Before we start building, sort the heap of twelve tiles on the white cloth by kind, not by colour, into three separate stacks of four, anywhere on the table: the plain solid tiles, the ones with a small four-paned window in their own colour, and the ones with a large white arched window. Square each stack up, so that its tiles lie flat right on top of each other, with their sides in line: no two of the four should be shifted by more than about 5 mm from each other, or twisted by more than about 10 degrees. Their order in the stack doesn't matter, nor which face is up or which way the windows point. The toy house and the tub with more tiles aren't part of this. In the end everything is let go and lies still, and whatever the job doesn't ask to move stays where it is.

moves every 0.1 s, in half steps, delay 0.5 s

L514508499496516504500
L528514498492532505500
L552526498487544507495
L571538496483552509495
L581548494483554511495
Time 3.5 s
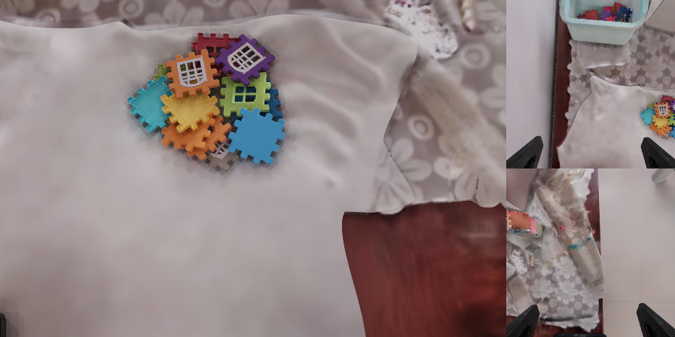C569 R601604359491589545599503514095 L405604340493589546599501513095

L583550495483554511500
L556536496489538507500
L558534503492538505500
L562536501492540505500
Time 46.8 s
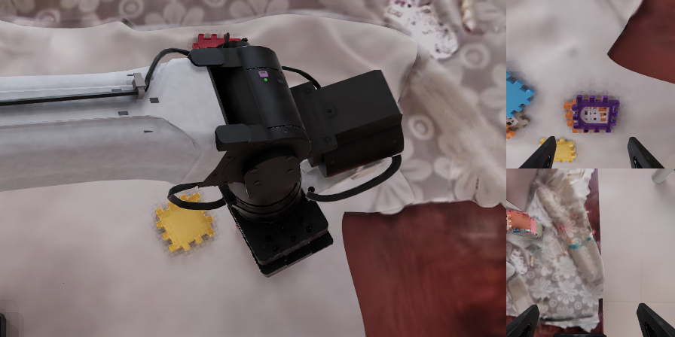C569 R601604359491589545599503514095 L491669299500600503547502412070

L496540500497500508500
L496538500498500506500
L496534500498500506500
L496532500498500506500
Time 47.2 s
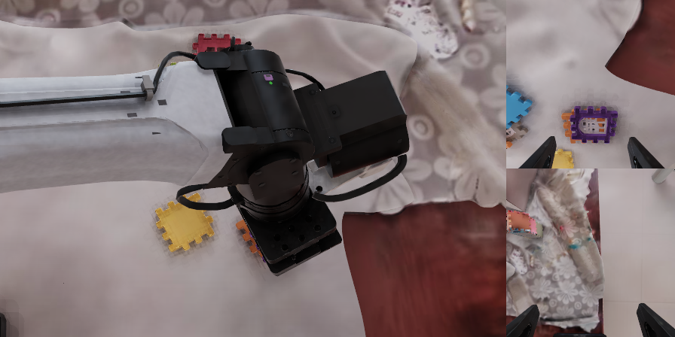C569 R601604359491589545599503514095 L492671300502600503547502412070

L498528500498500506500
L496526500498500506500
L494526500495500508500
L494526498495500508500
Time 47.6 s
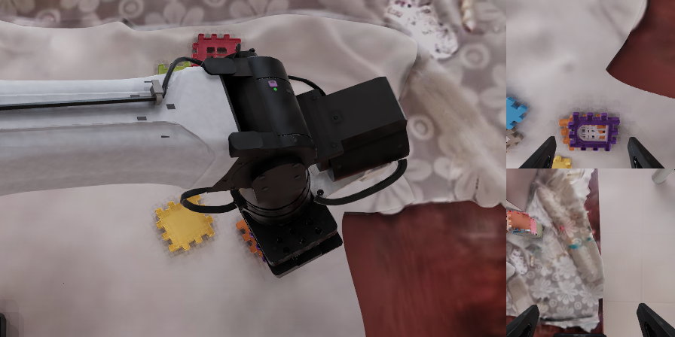C569 R601604359491589545599503514095 L492673300502600503547502412070

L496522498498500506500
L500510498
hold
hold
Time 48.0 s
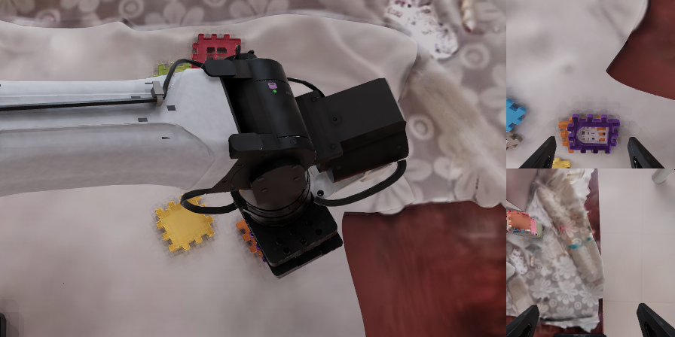C569 R601604359491589545599503514095 L493674300502600503547502412070

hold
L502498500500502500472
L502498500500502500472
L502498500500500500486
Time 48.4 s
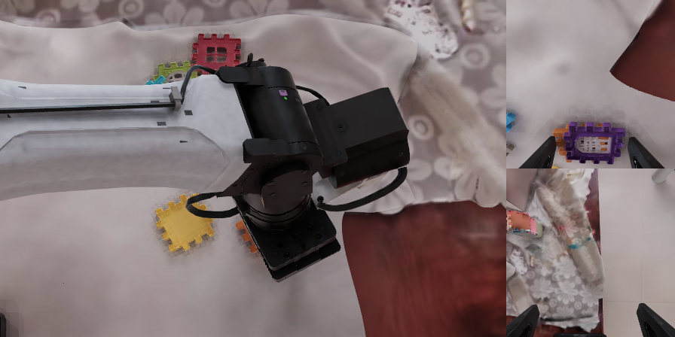C569 R601604359491589545599503514095 L492677300499600502547502412070

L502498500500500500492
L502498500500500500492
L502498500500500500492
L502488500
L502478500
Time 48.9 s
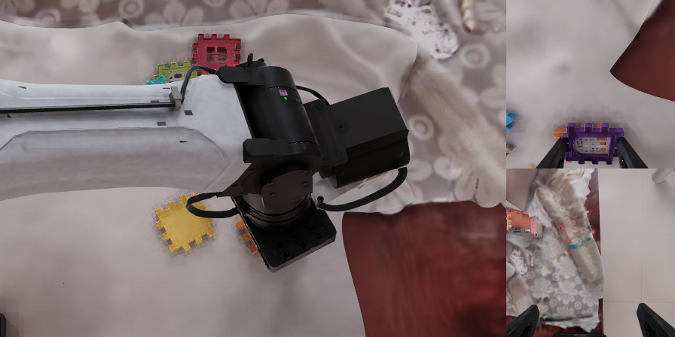C569 R601604359491589545599503514095 L492677300499600502547502412050

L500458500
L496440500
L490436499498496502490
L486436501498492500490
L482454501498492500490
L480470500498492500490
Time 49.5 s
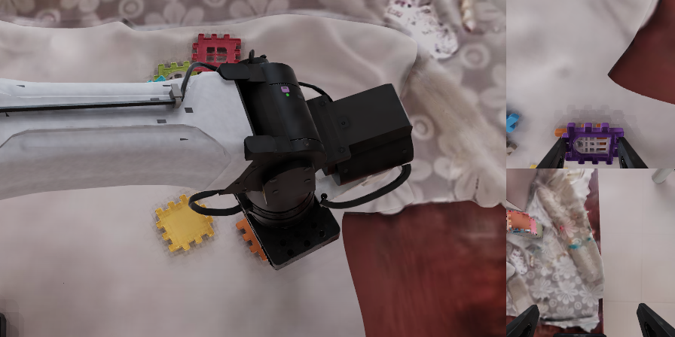C569 R601604359491589545599503514095 L493675300499600502547502412050

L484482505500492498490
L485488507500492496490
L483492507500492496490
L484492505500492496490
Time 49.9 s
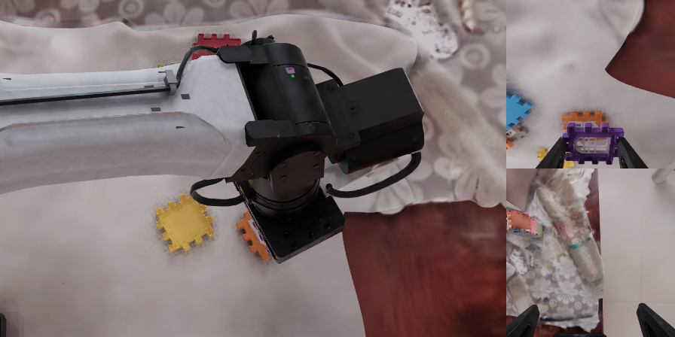C569 R601604359491589545599503514095 L492670300497600501547503412050

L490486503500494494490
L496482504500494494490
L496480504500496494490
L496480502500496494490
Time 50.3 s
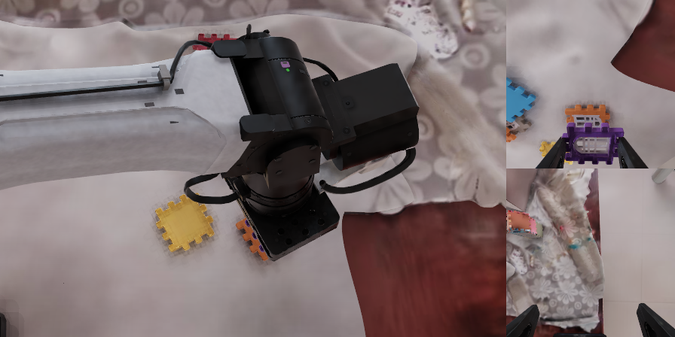C569 R601604359491589545599503514095 L490670300495600501549503413050

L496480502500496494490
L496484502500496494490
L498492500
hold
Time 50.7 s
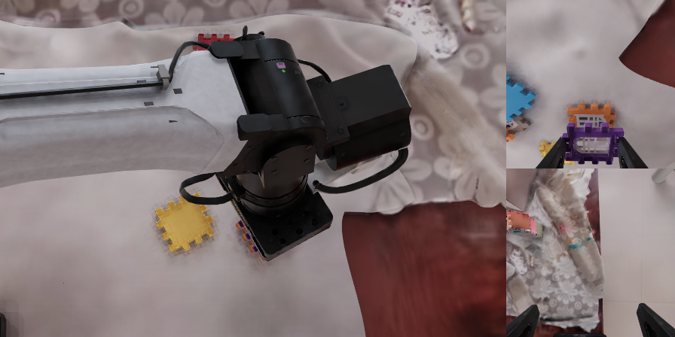C569 R601604359491589545599503514095 L490671301495600501550503413050

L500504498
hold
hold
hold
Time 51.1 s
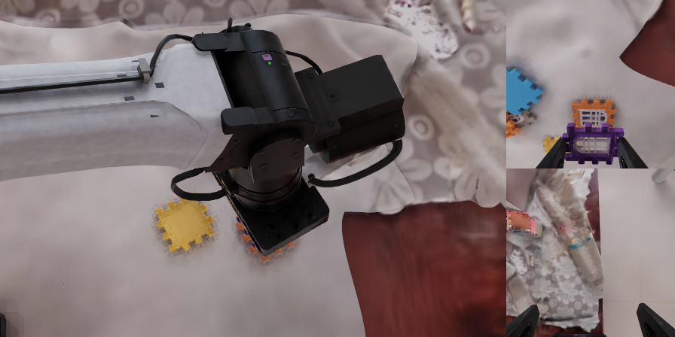C569 R601604359491589545599503514095 L489668301498600501551502414050

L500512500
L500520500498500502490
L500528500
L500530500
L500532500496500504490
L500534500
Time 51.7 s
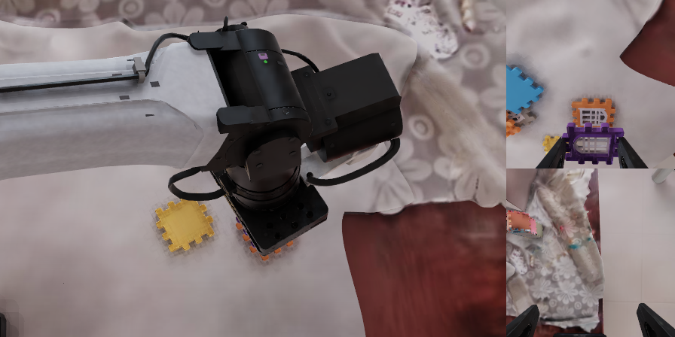C569 R601604359491589545599503514095 L489668301498600501552502414050

L500536502
L498538500
L496536500
L496534500
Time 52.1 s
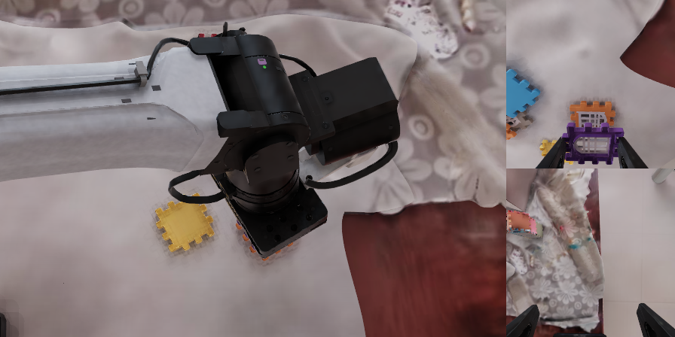C569 R601604359491589545599503514095 L489670301499600501552501414050

L498528500
L498526500
L498522500
L496522500
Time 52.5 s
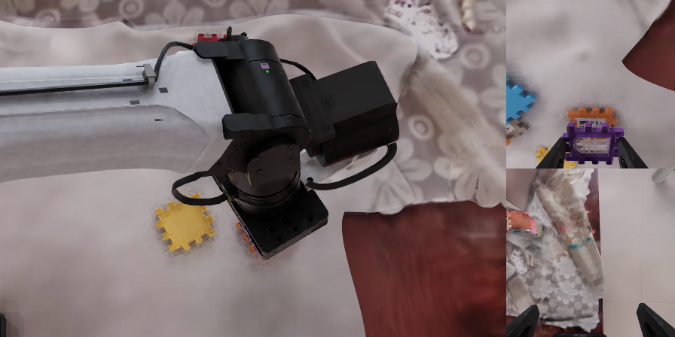C569 R601604359491589545599503514095 L490672301499600500552500415050

L494522500
L494522500
L496518500
L496510500
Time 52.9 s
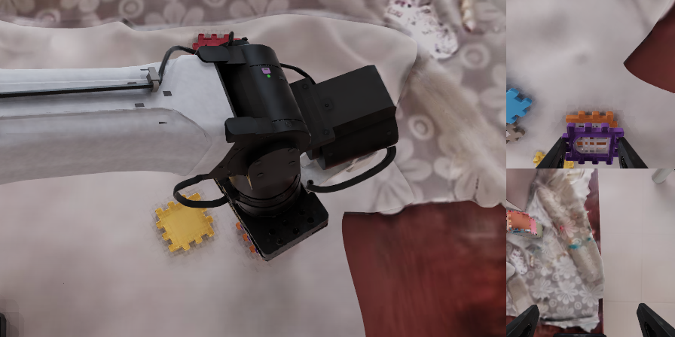C569 R601604359491589545599503514095 L490674301499600500552500415050

hold
hold
hold
L500498500500502498514
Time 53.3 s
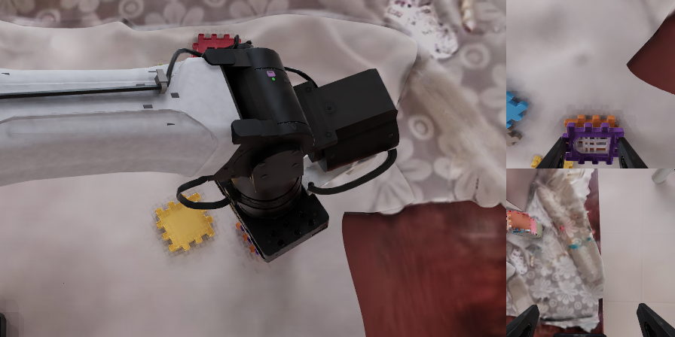C569 R601604359491589545599503514095 L489676301497600499552501415050

L500498500500502498508
L500498500500502500505
L502494500
L502484500
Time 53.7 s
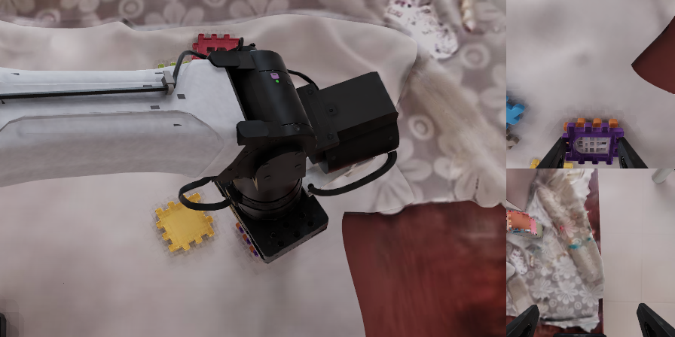C569 R601604359491589545599503514095 L489677301497600499552501415050

L504474500
L506452502502500498508
L508430503502500496508
L507426513500516496500
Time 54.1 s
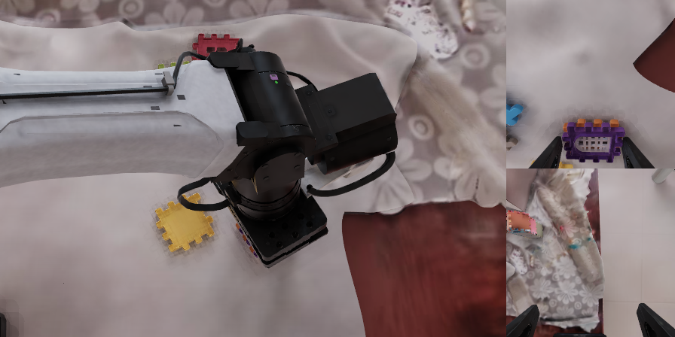C569 R601604359491589545599503514095 L489677301497600499552501415058

L500430522498530496500
L493442540496542496500
L488454549496548498500
L490464553494554498500
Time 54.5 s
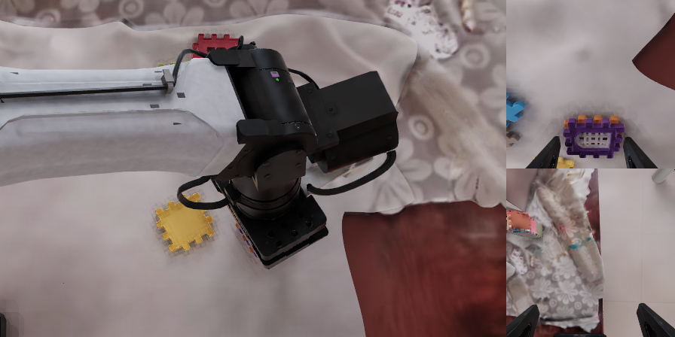C569 R601604359491589545599503514095 L489675301496600498552501414066

L492474552494558498500
L492486550492560499500
L488498547492560503500
L488502549492560503500
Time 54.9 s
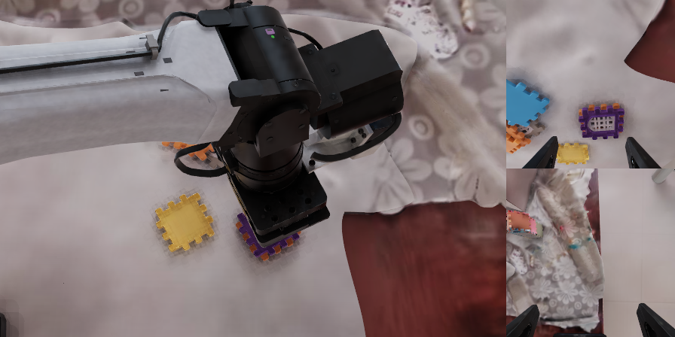C569 R601604359491589545599503514095 L489668307497600497539499408066

L490500549492560501500
L490498549490560501500
L490498547490560501500
L490500547490560501500
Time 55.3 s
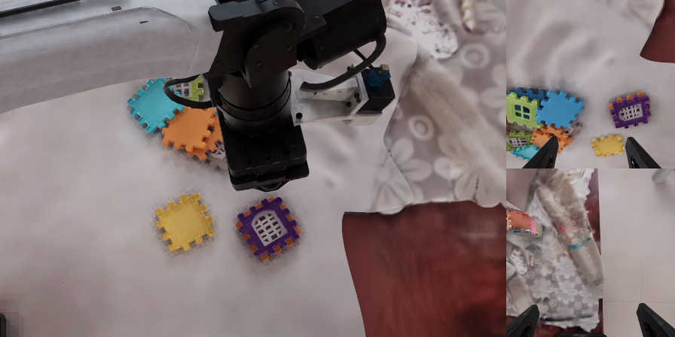C569 R601604359491589545599503514095 L488665317498600496514497401066

L488500545490560501500
L488500545490560503500
L486500545488560503500
L484500545488558503500
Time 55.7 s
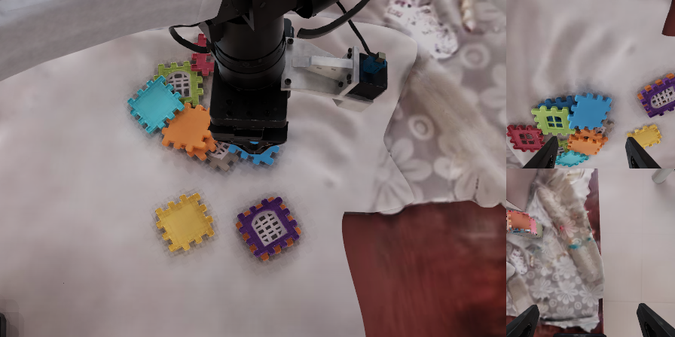C569 R601604359491589545599503514095 L487665327496600495488494401066

L481502543488558505500
L482502523490544505500
L483502517490540505500
L483500513491536507500
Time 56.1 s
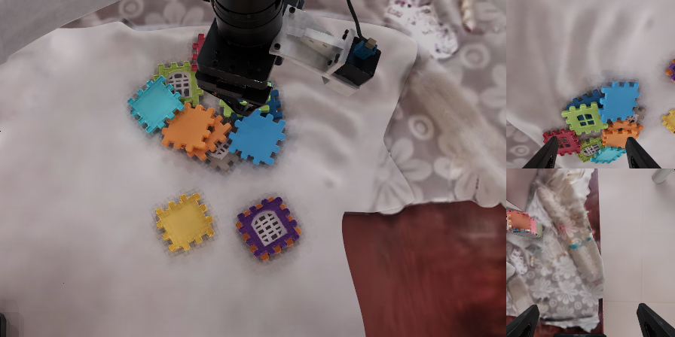C569 R601604359491589545599503514095 L486665336495600493462492408066

L488500519492534505500
L485502515494528506500
L481504509491522507500
L480502504493518507500
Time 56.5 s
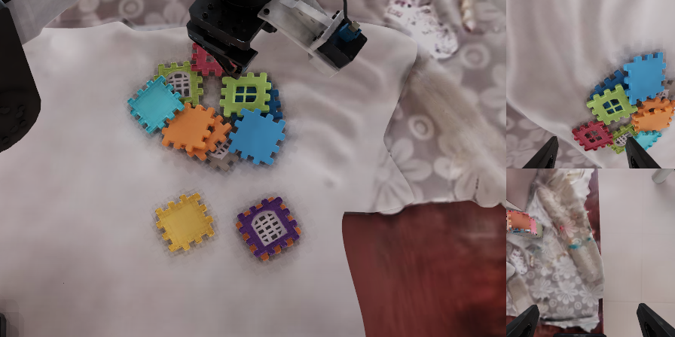C569 R601604359491589545599503514095 L485666343494599491442489419066

L485502507493516507500
L483504507493514507500
L485504511493514507500
L485504507493512507500
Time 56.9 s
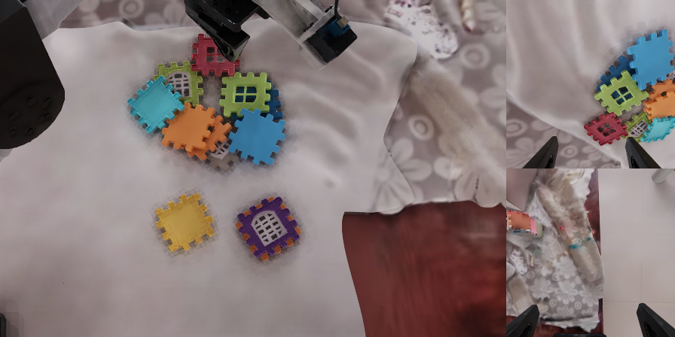C569 R601604359491589545599503514095 L485666347493599491432489428066

L488502501493508507500
L490502497493506507500
L493502493493504507500
L493502493493502507500
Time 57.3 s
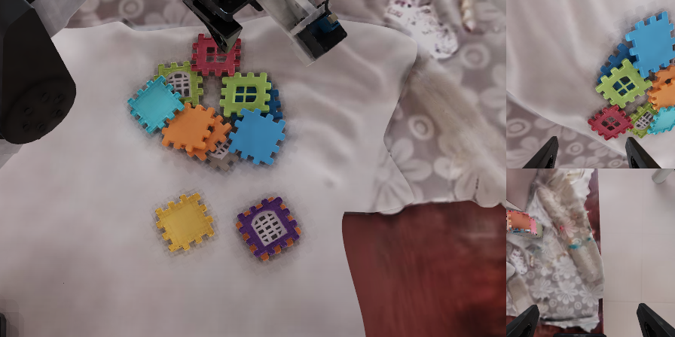C569 R601604359491589545599503514095 L484666350493599491427489433066

L493502491493502509500
L491500491493500509500
L491498489493500507500
L491496489493500507500
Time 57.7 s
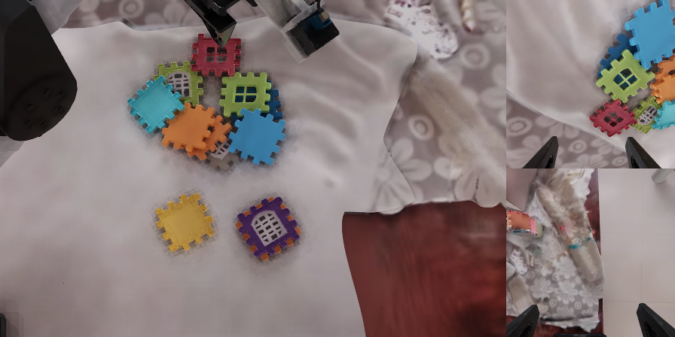C569 R601604359491589545599503514095 L484666351493599492425489435066

L491496489491500507500
L491496487491500507500
L491496487491500507500
L491496487491500507500
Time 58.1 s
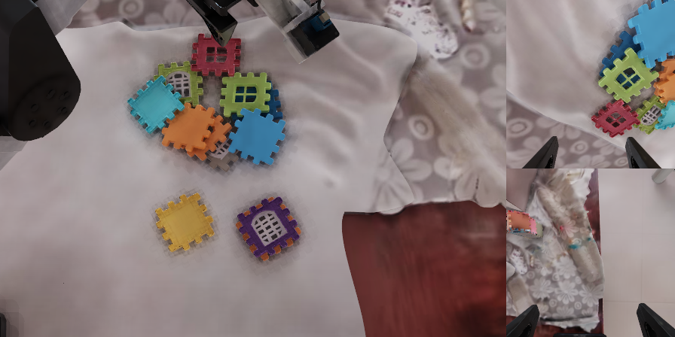C569 R601604359491589545599503514095 L484667352492599492424489435066

L491496487491500507500
L483498487496486506500
L479498484498470506500
L471498484498458506500
L478482496506450500500
L491464515519446491500
L500462526525444488500
L507474533527444484500
L517488541532444482500
L524500546534444481500
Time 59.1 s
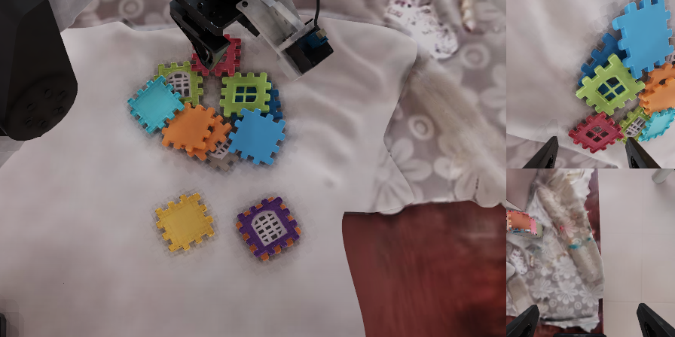C569 R601604359491589545599503514095 L477672346483597482435475428066

L530504553536444479500
L538506555538444477500
L542506557538444477500
L546504558538448477500
